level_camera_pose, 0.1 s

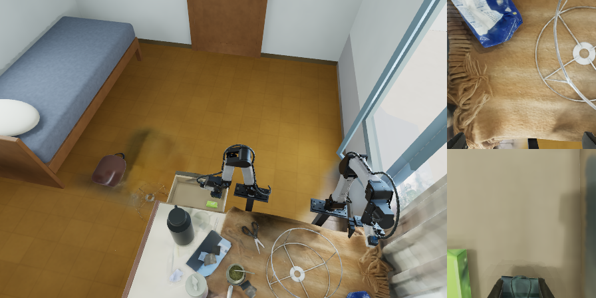R -63 1588 801, -32 94 11, 23 -3 97, 27. L 605 1196 390, -10 88 -46, -97 1 23, 93. Camera 1500, 0 81 59, 100 0 0
R484897450468594511523497597027 L651799348490588454403501523093

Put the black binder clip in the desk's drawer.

R477896451458590511524500597023
